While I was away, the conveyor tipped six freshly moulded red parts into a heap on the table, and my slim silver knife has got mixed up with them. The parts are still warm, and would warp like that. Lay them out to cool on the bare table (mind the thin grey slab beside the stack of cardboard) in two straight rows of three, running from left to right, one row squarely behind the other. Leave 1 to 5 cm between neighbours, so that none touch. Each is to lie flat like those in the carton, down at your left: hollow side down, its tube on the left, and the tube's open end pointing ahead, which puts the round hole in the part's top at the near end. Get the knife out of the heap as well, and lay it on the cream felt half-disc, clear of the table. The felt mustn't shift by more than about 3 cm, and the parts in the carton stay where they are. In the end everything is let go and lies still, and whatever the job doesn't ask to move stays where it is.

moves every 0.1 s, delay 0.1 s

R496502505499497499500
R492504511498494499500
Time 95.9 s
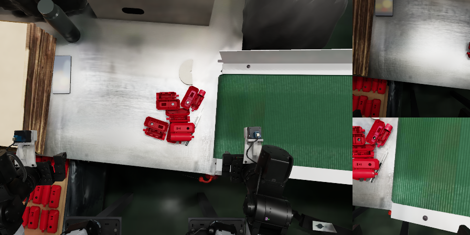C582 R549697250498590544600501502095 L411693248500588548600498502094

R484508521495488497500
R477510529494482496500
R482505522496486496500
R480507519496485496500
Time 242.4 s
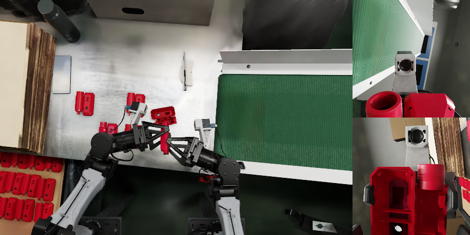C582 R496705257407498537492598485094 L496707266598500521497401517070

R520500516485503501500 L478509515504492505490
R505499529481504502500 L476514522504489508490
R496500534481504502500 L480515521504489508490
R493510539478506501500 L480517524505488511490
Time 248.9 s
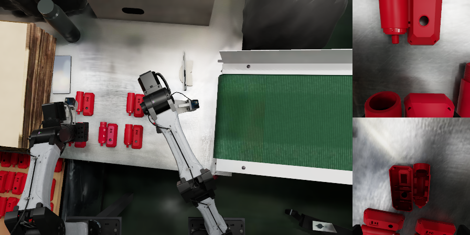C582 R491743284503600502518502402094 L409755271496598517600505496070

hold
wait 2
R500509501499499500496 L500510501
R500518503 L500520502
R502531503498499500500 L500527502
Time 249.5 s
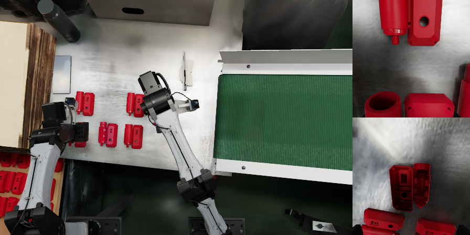C582 R491745284503600501518501402091 L409757271496598518600505496070

R503539505498499500500 L499528503
R502534507 L499520505
R501530509 L499515506
R500528508501499502500 L499512506
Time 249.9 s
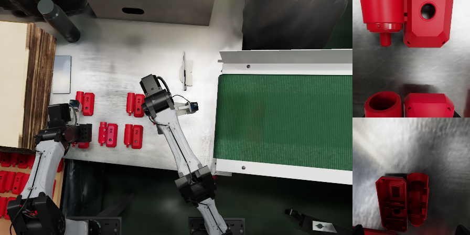C582 R492754283505600498519497402091 L409765271496599516600504496070

R502525506 L499510504
R502521507 L500506503
R502520506 L500503502
R503519505
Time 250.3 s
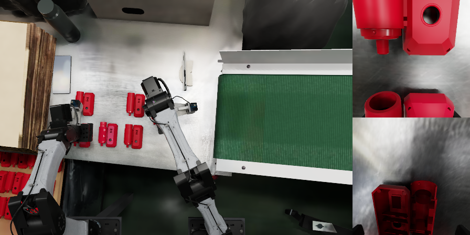C582 R491761284504600499519499402091 L409767272496598517600505496070

R503518503
R503517503
R503517502
R503517502
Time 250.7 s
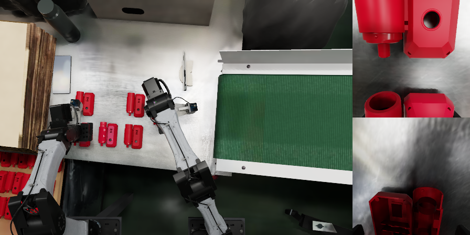C582 R491764284504600501519500402091 L408767272496598518600505496070

R504518501
R504516501
R504514501
R504511501
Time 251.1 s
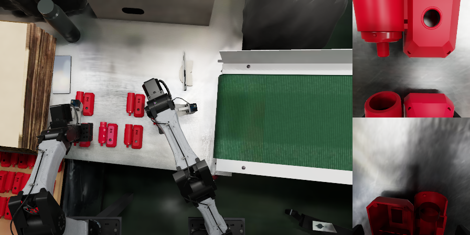C582 R491766284503600501519500402091 L409768272496598518600505496070

R504511500
R504511499497500500500
R504511499497500500500
R504511498497500500500
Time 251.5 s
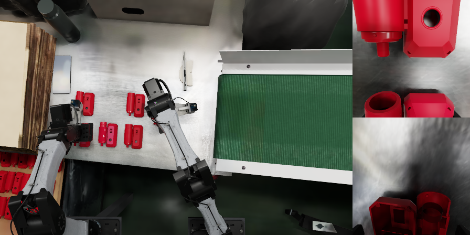C582 R492766285503600501519501402091 L409768272496598518600505496070

R503511498497500500500
R501510497497500499500
R500508498
R499504499
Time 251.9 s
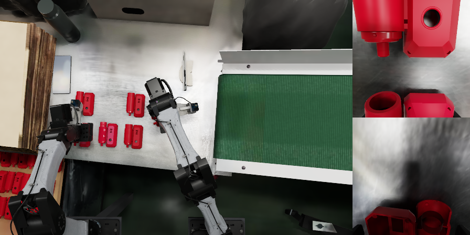C582 R492768285503600499519499402091 L409768272496598518600505496070

hold
R499496500
R499496500
R499496501
R499496501
R500496501
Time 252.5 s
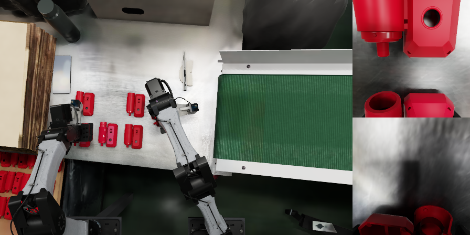C582 R492769284503600498519498402091 L409768272496598518600505496070

R500497500
hold
hold
hold
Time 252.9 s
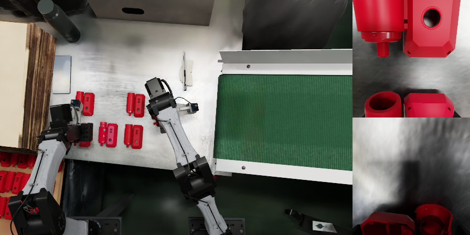C582 R493769284504600498519498402091 L409768272496598518600505496070

hold
hold
R500499501501500500471 L500500500500500500517
R500499501501500501471 L500500500500500500517
R500499501501500500485 L500500500500500500513
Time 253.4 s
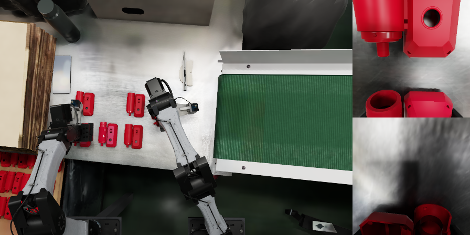C582 R493769284504600498519497402071 L409768272496598518600505496085

R500499501501500500491
R500499501501500500491
R500499501501500501492
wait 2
L501489499
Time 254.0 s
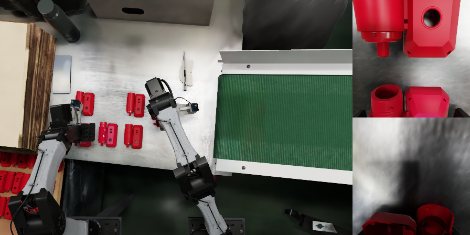C582 R493769284503600498519498402071 L409768272496598518600505496085

L501478498
R499488501 L504462499501498498500
R499478501 L508446502504496496500
R498463502 L514446510507491491509
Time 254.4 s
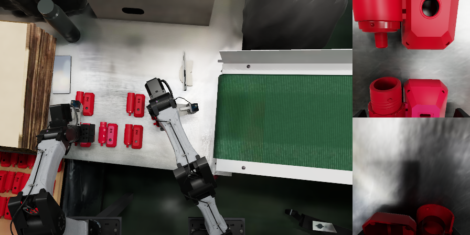C582 R492768284503600499519498402071 L409764271497599515600504497085

R497451502501501502490 L521456513509488486509
R498456499 L521472510506489486505
R495467500500502508490 L525479510505488483500
R491476505502504514490 L528476516506486480500
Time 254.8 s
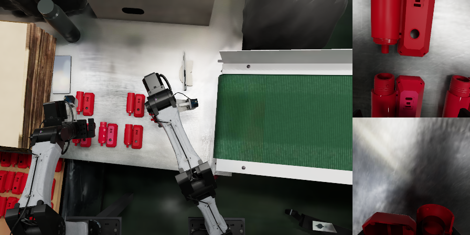C582 R491758287501600503519502402071 L413756274504598521600494507094

R485482513505505520490 L531472522507484477500
R483483521508506524490 L533470524507483476500
R480484525510505526490 L534470524506483474500
R477483528511504528490 L535471523505484473500
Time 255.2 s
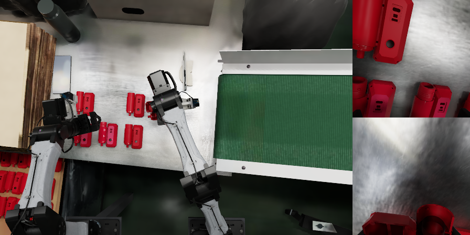C582 R488753290482598507513510401071 L421751279521594528593473523094

R477479529513502529490 L535469524504485472500
R477475530514501529490 L535468524503485472500
R478468529515500529490 L535467523502486472500
R479464529516499529490 L535467522501487471500
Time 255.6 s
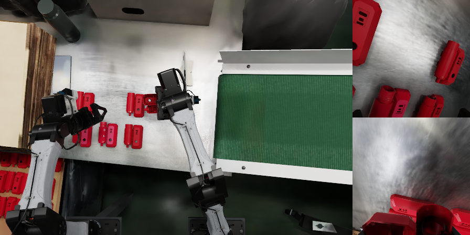C582 R484751295463592515507519402071 L429746283536587533582453534094

R481460526517498529490 L534465520499488471500
R483458524517497529490 L534463519498489470500
R485454521518495529490 L534461517497491470500
R487451519519494529490 L534459515496492470500
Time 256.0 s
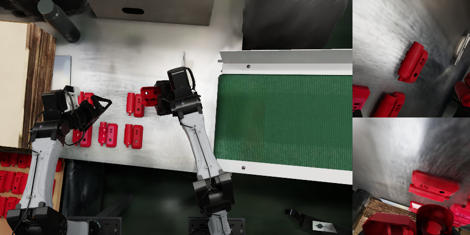C582 R481744301442578525501531405071 L437739288552577537562436545094

R489448514520492528490 L533458513495493470500
R491445511521491527490 L532457511494494470500
R494442506523489526490 L531456509492496470500
R496441502524487525490 L530454508491497470500
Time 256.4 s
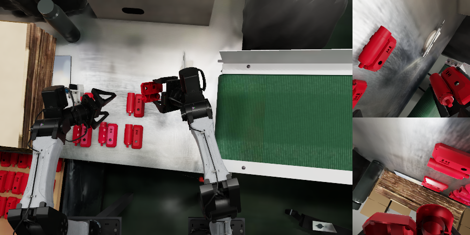C582 R480735303425558531496543410071 L446731291568563537539426555094

R499442497524486524490 L529453505490499470500
R500444493524486522490 L528453502490500470500
R500452492520487518490 L526453500489502471500
R498460493517489513490 L523456499489503474500
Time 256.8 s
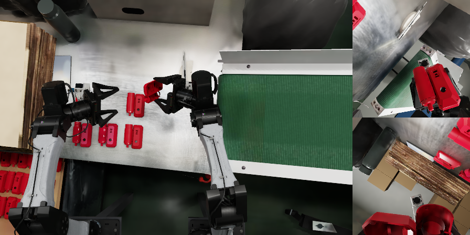C582 R482723301412535532493557418071 L454720292582546534514426566094

R498467495514491510490 L519460499492504478500
R498475496511493507490 L516464497493505482500
R499480498508495505490 L513469497494505484500
R499483499507496504490 L512471497496505486500
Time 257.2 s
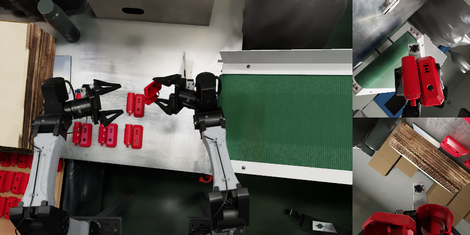C582 R481719300408528529494562422071 L458714292589535529504431572094

R499484500506497503490 L510474496496505488500
R500485500506497503490 L509476497497504489500
R500485500506497503490 L507479498499504492500
R500486500505498503490 L507479498499504492500
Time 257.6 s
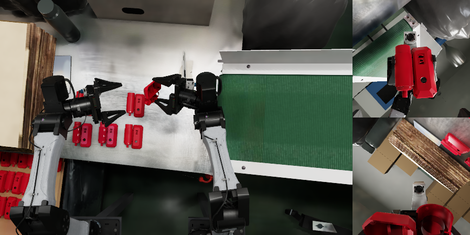C582 R481718300407526528494563423071 L460709291592528526498435576094

R500489501504499502490 L507479497499504492500
R499492501503499501490 L507479497499504492500
R500497501 L506481498500504493500
R500499501 L505483498502504495500
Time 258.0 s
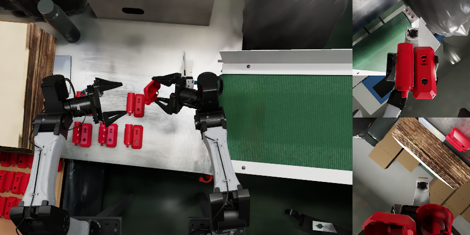C582 R481715300407523527494566425071 L461708290594525524496438579094

L504485499503503496500
L504486499503503497500
L503487499503503497500
L503487499503503497500
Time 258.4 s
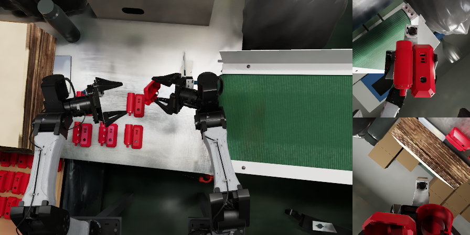C582 R481715300407523527494566425071 L461707290594524523496438578094

L503489499502502497500
L502494498
R500503500 L501497499
R500503500
